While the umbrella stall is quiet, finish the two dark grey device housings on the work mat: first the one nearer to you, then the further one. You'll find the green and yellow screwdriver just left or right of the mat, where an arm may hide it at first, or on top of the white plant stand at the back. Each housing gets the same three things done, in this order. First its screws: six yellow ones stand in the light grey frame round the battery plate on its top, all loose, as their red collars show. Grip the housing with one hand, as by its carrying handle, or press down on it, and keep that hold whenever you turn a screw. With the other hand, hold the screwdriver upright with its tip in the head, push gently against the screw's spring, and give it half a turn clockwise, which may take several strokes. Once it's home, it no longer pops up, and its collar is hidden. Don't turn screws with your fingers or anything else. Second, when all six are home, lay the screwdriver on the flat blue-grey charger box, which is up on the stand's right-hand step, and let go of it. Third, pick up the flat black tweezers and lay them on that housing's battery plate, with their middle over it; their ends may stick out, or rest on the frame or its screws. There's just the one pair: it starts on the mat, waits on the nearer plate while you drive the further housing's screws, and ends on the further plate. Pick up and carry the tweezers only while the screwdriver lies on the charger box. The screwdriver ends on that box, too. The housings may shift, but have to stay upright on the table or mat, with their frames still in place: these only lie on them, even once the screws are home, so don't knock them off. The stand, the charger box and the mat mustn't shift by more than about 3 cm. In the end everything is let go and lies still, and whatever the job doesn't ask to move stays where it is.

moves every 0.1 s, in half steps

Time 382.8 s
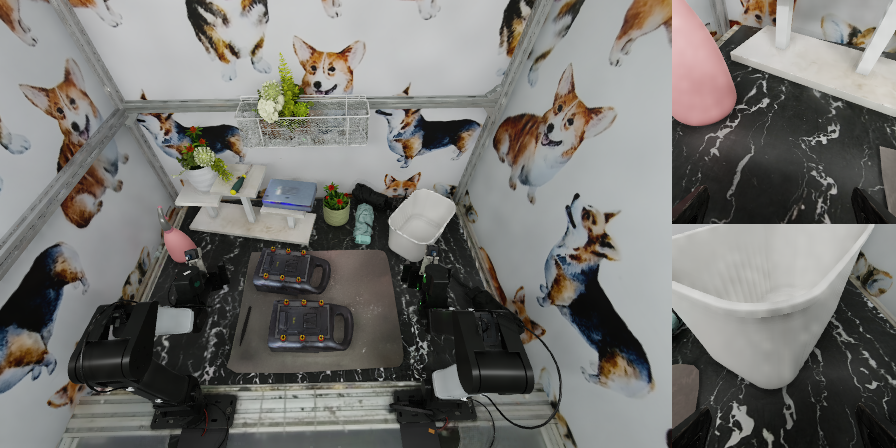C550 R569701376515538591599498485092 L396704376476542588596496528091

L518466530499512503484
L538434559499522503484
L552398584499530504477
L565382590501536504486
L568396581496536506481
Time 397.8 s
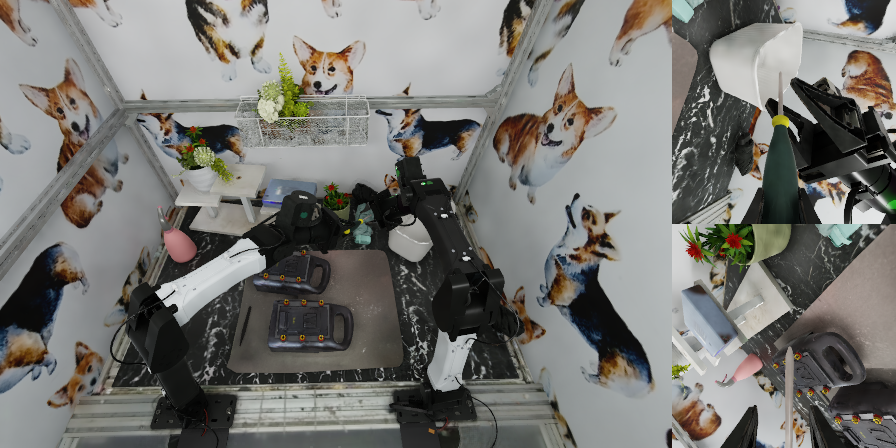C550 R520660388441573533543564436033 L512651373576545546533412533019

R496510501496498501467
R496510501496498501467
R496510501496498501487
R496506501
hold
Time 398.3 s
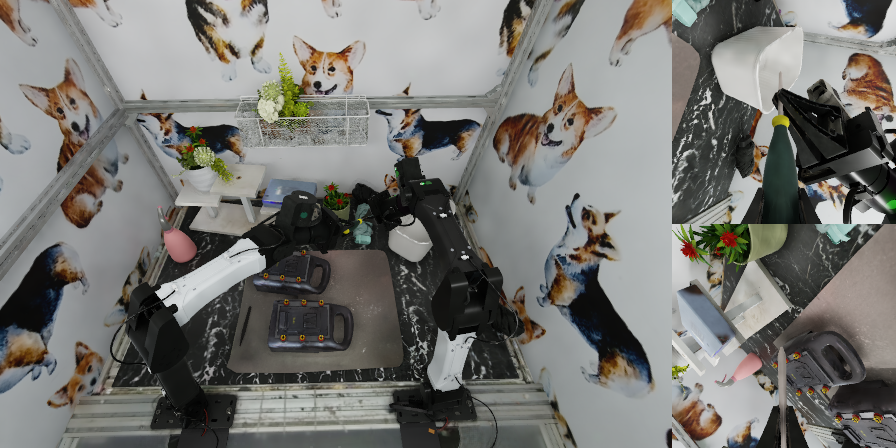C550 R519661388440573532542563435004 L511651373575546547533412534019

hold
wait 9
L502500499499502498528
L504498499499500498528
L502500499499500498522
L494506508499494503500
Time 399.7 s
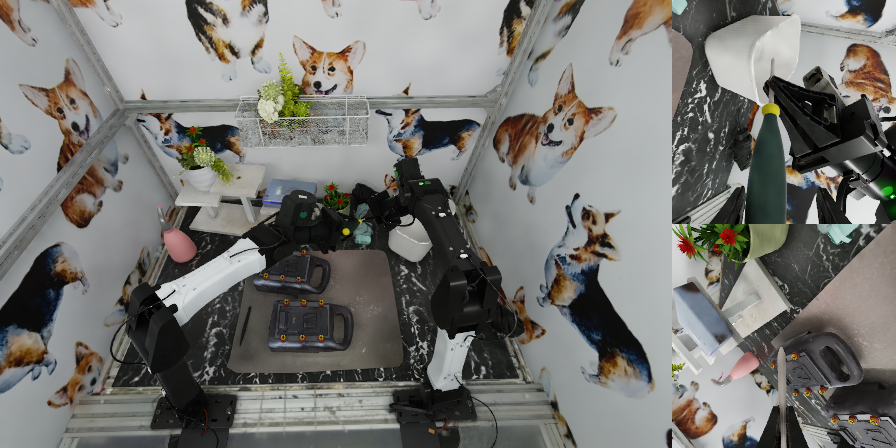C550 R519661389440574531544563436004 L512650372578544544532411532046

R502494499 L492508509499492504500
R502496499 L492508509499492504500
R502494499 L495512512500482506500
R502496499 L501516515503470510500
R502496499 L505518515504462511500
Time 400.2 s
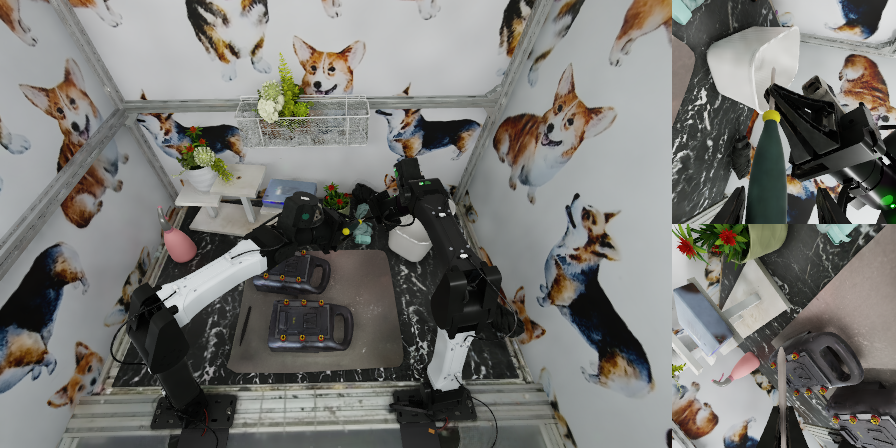C550 R519661389440574531544563436004 L513651373574545550531411534046

R502496499 L508520518506458513500
R500496500 L502520527506456513500
R500496500 L497512530508454512500
R499496498 L494498527509464508500
R502496499 L493492525508464506500
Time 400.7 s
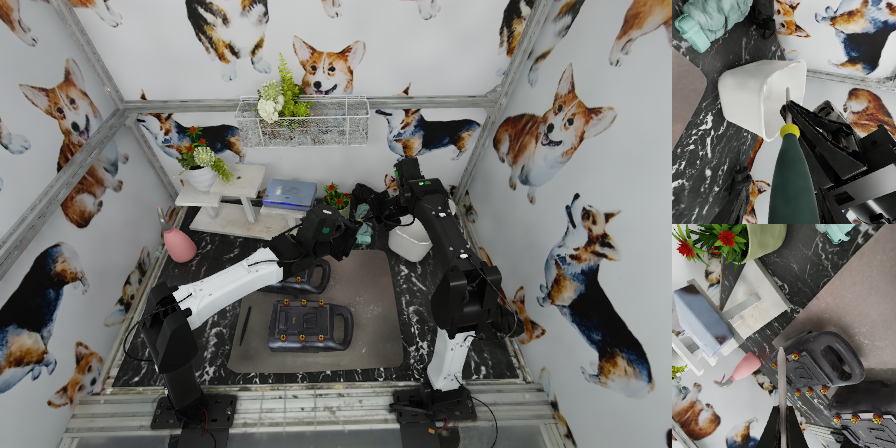C550 R519661389440574531543563435004 L516656374559548565531412537046

R500496500 L493494525509462508500
R500496500 L496496520506468506500
R499496498 L494500513504476507500
L487500511502484506500
L486496509501490504500
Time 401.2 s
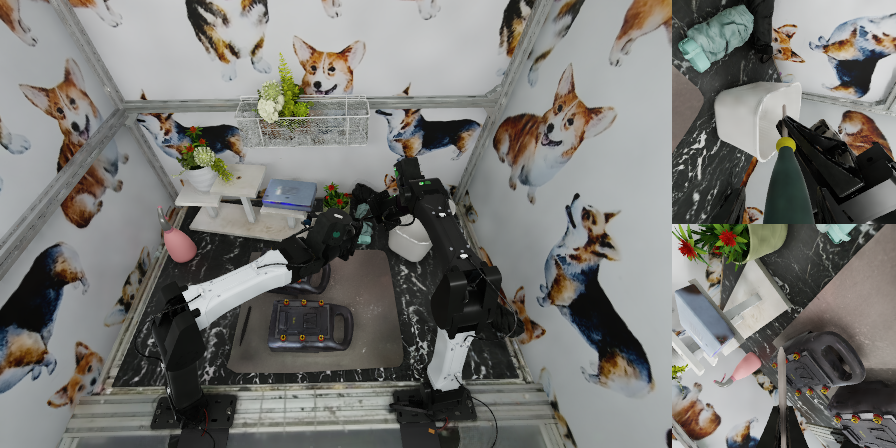C550 R519661389440573531543563435004 L516656376549547574528412538046

L492494507501492502500
L493494504501494502500
L495496504
hold
hold
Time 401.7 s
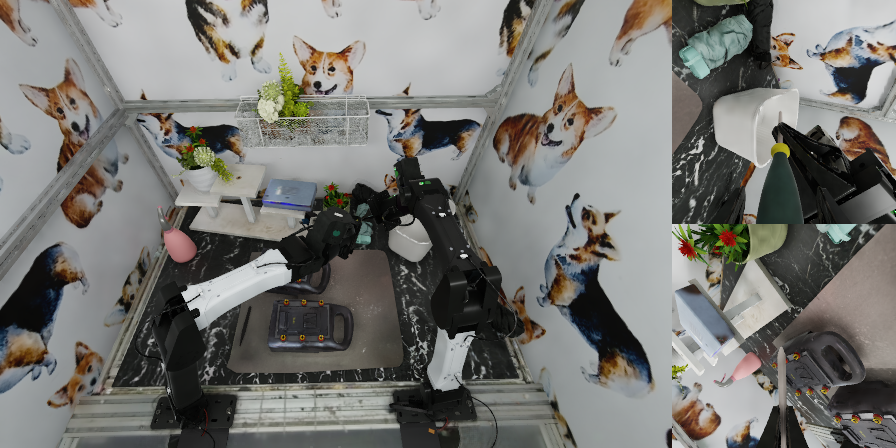C550 R519661389440573531543563435004 L515655377546547575527412539046

hold
hold
hold
hold
hold
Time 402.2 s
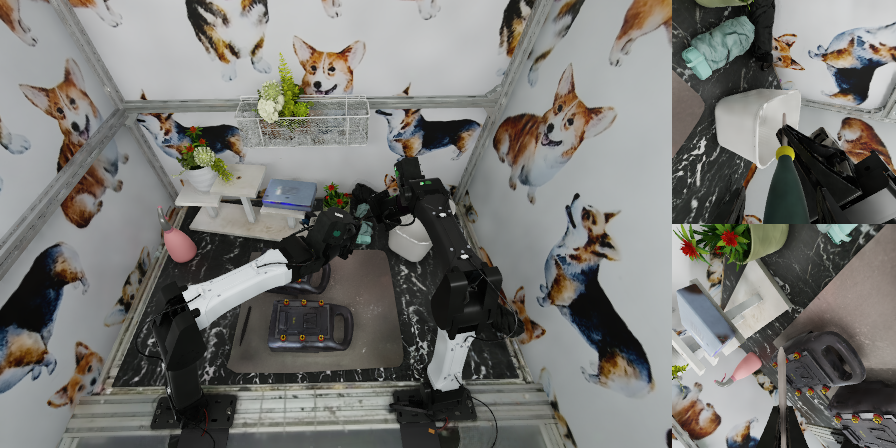C550 R519661389440573532543563435004 L515655377546547575527412539046

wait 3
L501496502
L499496504498500501500
L496496508499498503500
L494500508
L491506505
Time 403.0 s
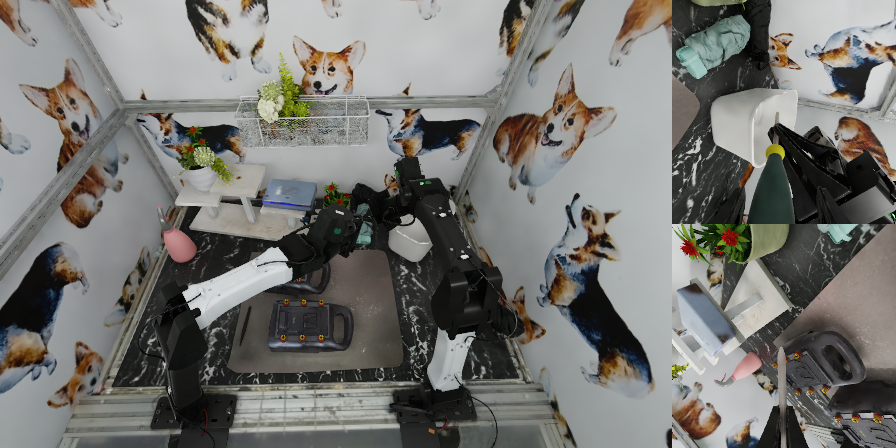C550 R519661389440573532543563435004 L515653378546547575527412539046

L491508505
L493508504497498503460
L493506504497498503460
L495504504497498503475
L497502503498498501482
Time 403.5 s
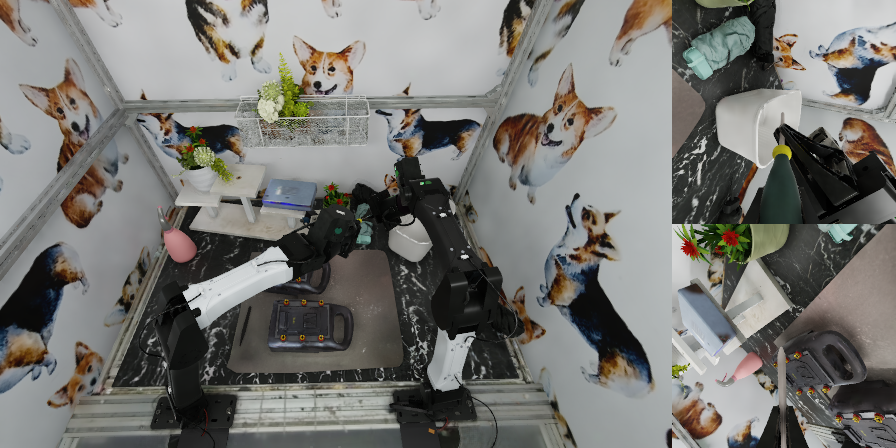C550 R519660389440573532542563435004 L515654377545549575528413540019

L497502503500500500482
L497502503500500500482
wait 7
R502502499499500498540
R502502499499500498540
R500502500498500501529
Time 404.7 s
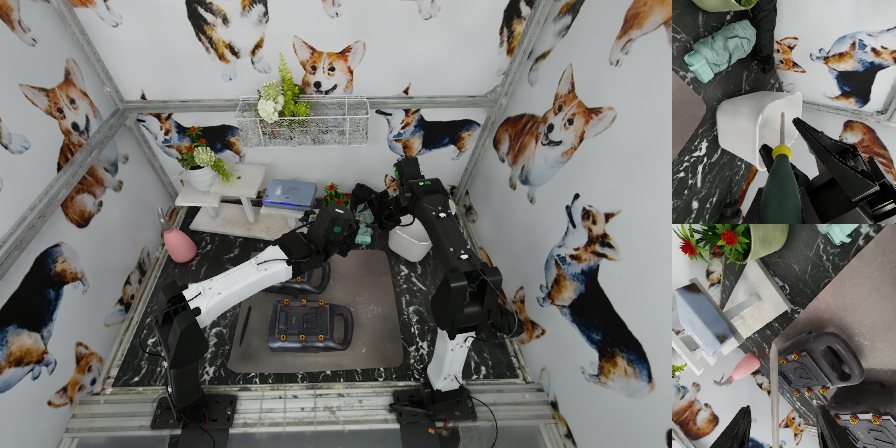C550 R519661388440574532544563436042 L514654378544549575528413540019

L505500496
L506500494
L506498494
L506498494
L505496496
R518478492 L503496497
R538456481 L502496499
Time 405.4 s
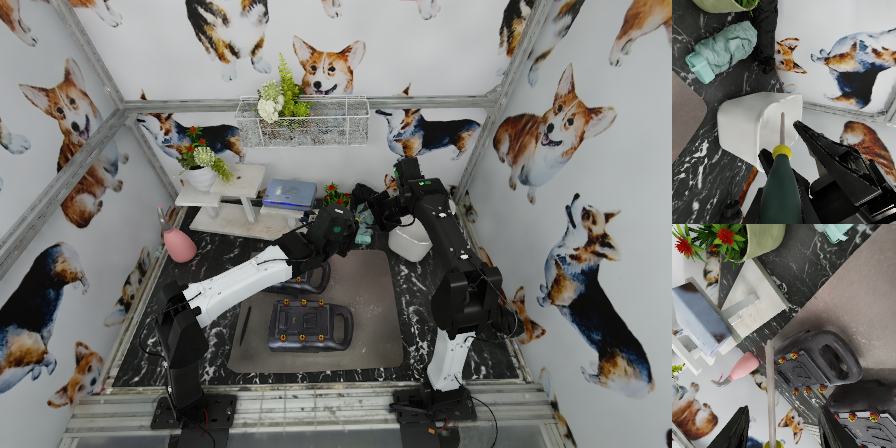C550 R520660387440574531543562435044 L514655379544549575528413541019

R550434473501500502500 L502498499
R541444478 L501496497
R529478455511490496500 L502498499
R522512432517484494500
R525524421521482493500
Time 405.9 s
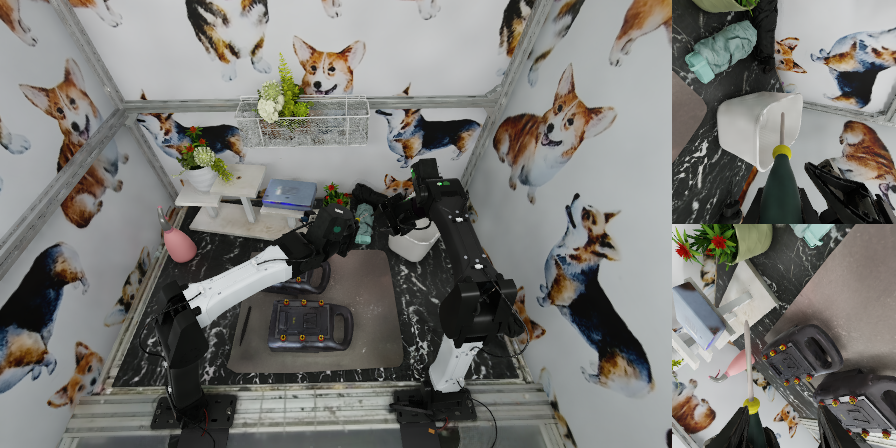C550 R528658379441575530545561435044 L514655379544549575528413540019

R512522433532478494500 L488504489493500504490
R503526451536478495500 L477508480485502511490
R492540454534474495500 L465514469476502518490
R491524478528480497500 L467506475479500513490
R483524480529480499500 L459500471479500513490
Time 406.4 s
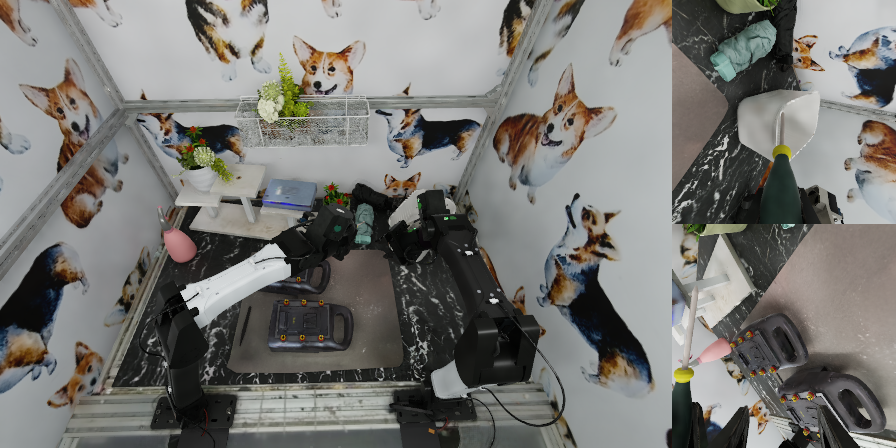C550 R530667366441574532553566447044 L512658375542558570535419546019

R475528474531478498500 L452504463475498514490
R469542455528474497500 L442504458471498516490
R476522470525478498500 L449492466478496511490
R476520476527478500500 L444488463478496511490
R474528473527478500500 L436488460476496512490
